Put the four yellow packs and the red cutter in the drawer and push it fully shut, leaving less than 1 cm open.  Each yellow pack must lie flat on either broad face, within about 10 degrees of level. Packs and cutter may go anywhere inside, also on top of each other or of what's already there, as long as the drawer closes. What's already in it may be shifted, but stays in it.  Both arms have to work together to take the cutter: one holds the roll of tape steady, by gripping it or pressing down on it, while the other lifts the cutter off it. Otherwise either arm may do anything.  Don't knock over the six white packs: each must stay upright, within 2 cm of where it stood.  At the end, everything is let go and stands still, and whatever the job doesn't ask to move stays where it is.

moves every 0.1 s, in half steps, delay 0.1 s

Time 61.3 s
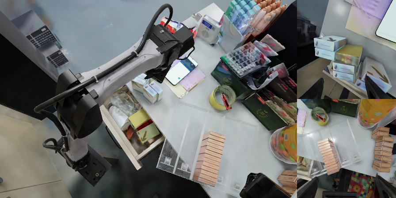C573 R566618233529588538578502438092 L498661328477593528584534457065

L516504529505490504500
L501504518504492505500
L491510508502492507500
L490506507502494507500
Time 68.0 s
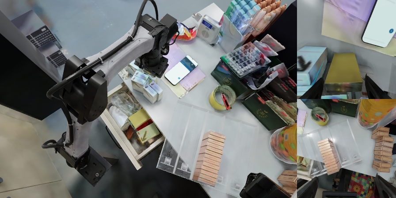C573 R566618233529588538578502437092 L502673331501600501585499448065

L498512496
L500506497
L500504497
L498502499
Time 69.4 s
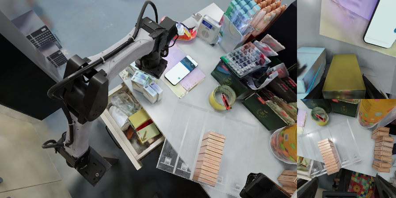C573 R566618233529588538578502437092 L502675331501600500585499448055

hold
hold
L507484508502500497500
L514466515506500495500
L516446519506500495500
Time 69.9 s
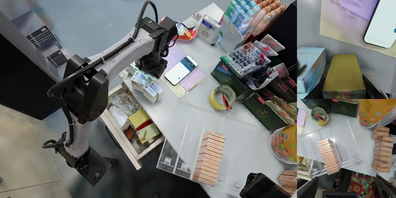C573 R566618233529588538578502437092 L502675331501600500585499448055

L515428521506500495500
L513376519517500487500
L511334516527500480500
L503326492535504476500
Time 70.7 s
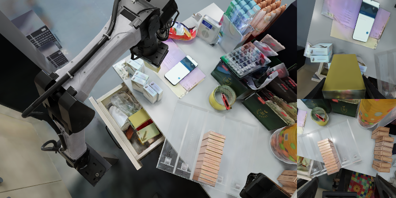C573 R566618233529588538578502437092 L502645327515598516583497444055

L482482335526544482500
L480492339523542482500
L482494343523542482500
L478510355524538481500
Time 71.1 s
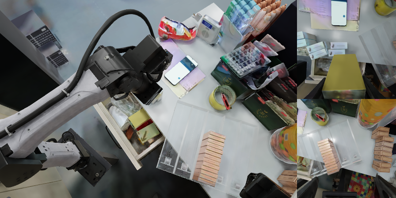C573 R566618233529588538578502437092 L500644299530593522567496425055

L477528366527532477500
L475566402525520476500
L473594435521508475500
L473614470517496480500
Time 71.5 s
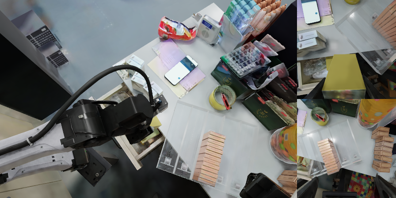C573 R566618233529588538578502437092 L498652277548585524548498412055

L473618485516494482500
L478598496513492482500
L480582497511492486500
L487550498508494489500
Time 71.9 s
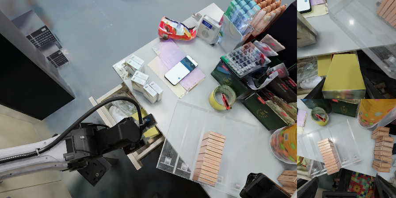C573 R566618233529588538578502437092 L495673273556578529547500412055

L490530500507494490500
L493516502505494496500
L496514502503494502500
L499508502
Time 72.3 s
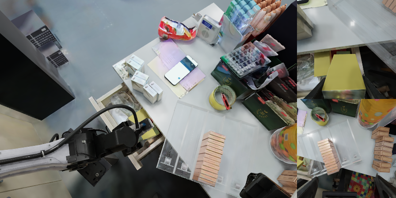C573 R566618233529588538578502437092 L493680273556577531548501412055

hold
L502494504504496495500
L502492504505498494500
L500492503504498495500
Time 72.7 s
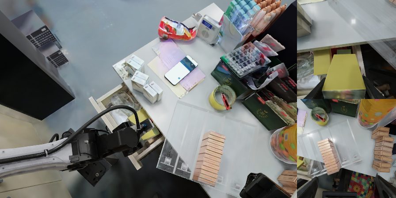C573 R566618233529588538578502437092 L493682273554578531548502412055

L500494503504498495500
L500492503504498495500
L500494503504498495500
L500492503504498495500
L500494503504498495500
L500492503504498495500
L500494503504498495500
L500492503504496495500
L502502504504496495509
L506512505504498495500
L510540510
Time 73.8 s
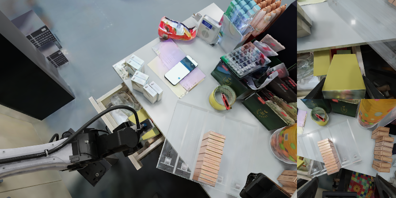C573 R566618233529588538578502437092 L493682273555577531548501412055

L511562513
L507580510
L501584508498498506500
L496576502496500509500
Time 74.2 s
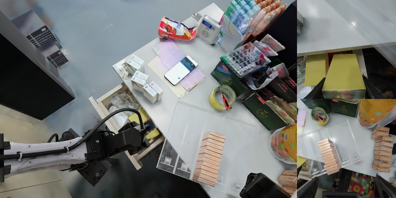C573 R566618233529588538578502437092 L497692275556576533549501413056

L491566498494500511500
L506542499495502506500
L506540499496500509500
L506528499496500509500
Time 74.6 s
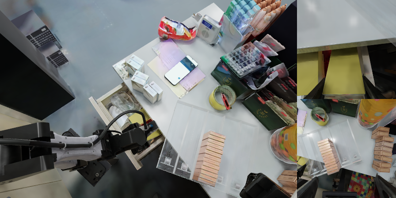C573 R566618233529588538578502437092 L498702275553579531549501413056

L506520499495500506500
L512506501
L513500502498500499500
L500502500499500502500
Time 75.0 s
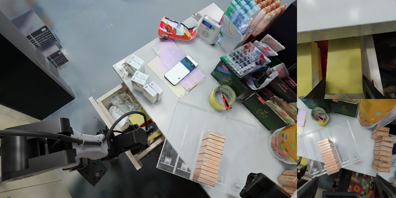C573 R566618233529588538578502437092 L496707274548583528549502413056

L488508496498498503500
L490506497
L490504497
L491502498
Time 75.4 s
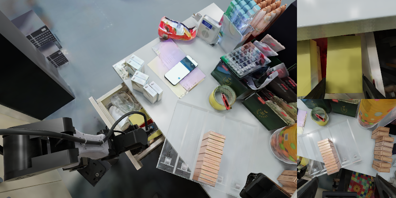C573 R566618233529588538578502437092 L496708274547584528549502413056

L491502498
L491502498
L491502498
L491502498
L491502498
L494502498
L494500498
L494500498
L496500499
L494500498
L496500499
L496500499
L496500499
L497500498
L497500498
L497500498
R500500500500500500495 L497500498500500500514
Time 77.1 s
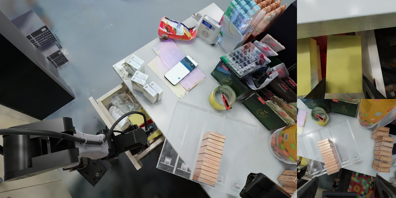C573 R566618233529588538578502437092 L495708274546584528549502413056

R500500500500500500495 L497500498500500500509
R500500500500500500494 L503496500
R500500500500500500494 L509492502
R500500500500500500494 L509492502
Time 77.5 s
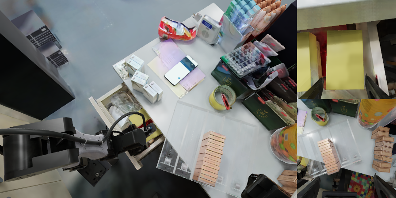C573 R566618233529588538578502437085 L493710274545585527549502413065

R500500500500500500494 L510492503
R500500500500500500494 L510492503
R500500500500500500494 L510492503
R500500500500500500494 L510492503
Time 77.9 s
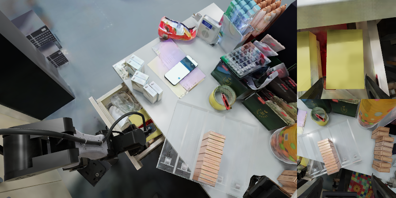C573 R566618233529588538578502437076 L493710274545585527549502413065

R500500500500500500494 L510492503
R500500500500500500494 L510492503
R500500500500500500494 L510492503
R500500500500500500494 L510492503
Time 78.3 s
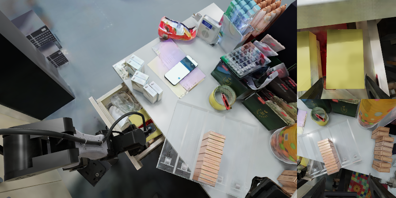C573 R566618233529588538578502437067 L493710274545585527549502413065

R500500500500500500494 L510492503
R500500500500500500494 L510492503
R500500500500500500494 L509492502
R500500500500500500494 L509494502
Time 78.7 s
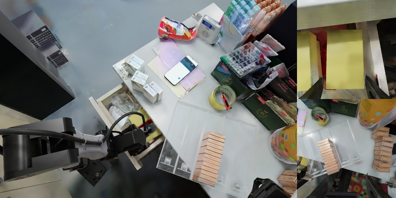C573 R566618233529588538578502437058 L493709274545585527549502413065

R500500500500500500494 L509494502
R500500500500500500494 L509494502
R500500500500500500494 L509494502
R500500500500500500494 L509494502
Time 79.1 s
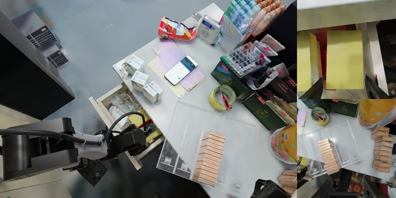C573 R566618233529588538578502437049 L493709274545585527549502413065

R500500500500500500494 L509494502
R500500500500500500494 L509496502
R500500500500500500494 L509496502
R500500500500500500494 L507496500
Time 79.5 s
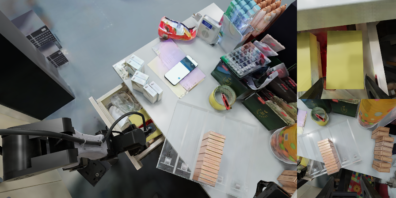C573 R566618233529588538578502437041 L493709274545585527549502413065

R500500500500500500494 L507496500
R500500500500500500495 L507496500
L506496502
L508496503
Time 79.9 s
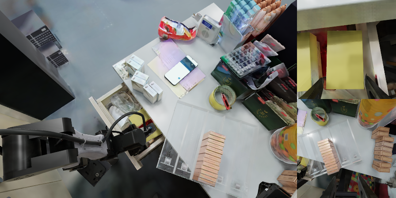C573 R566618233529588538578502437033 L493709274545585527549502413065

L506496502
L507496500
L527466507503500490500
L548438513506500482500
L546412512506500482500
L531404508504500488500
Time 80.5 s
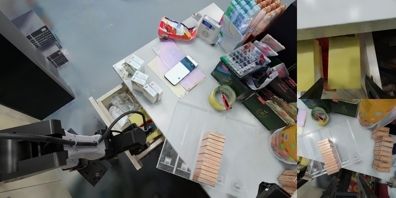C573 R566618233529588538578502437033 L496704274548583528549501413065

R503504510500496500500 L515382506500496493500
R504510518501492498500 L518360509498494496500
R511524546504478498500 L529336514495490496500
R513540569504466501500 L535328516494486498500
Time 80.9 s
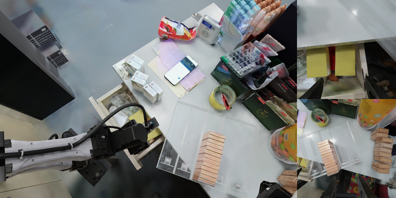C573 R567618234530587539578501438033 L495687274545585527550501414065

R513558594503452502500 L552354534485482497500
R513568607504442501500 L570378549478478493500
R513556617508436499500 L596424568464480481500
R514544619512434494500 L615454577457482468500
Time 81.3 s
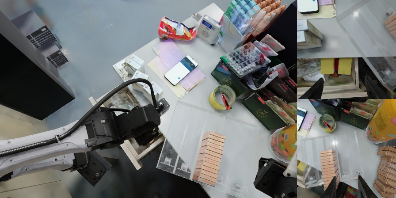C573 R573626249523585548589501455033 L503663281543587526559495420065

R512544623512432494500 L628474579451486459500
R512542623513432492500 L633480576448488452500
R508542620513434492500 L635482572447488451500
R505544615515436493500 L635484570445488450500
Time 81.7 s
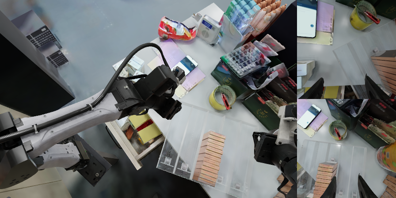C573 R577636267507583556599502484033 L523659297558580515564465432065

R497548605515444493500 L635494557444488451500
R493550597515450493500 L630506546443488456500
R482566579510458497500 L619524521444488464500
R474580565504464501500 L608536508445488470500
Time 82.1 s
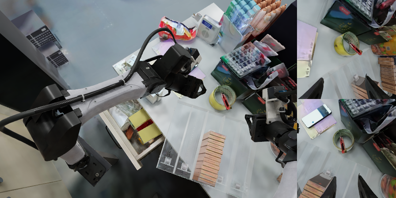C573 R578647283494580559600500509033 L545659309577563504556435448065

R470580557503470502500 L588540495451490479500
R469582552502474504500 L574540490458492486500
R470576540502478504500 L557530483470496490500
R473568533499482504500 L545520486479498492500
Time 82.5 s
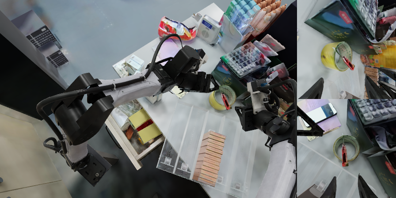C573 R576657292488579560598498522033 L557665311584553498550420468065

R476552522499486504500 L523526485484500498500
R480538517500488503500 L507538483486502505500
R482528511500490503500 L506534485491504506500
R484522505499492504500 L506532485492504504500
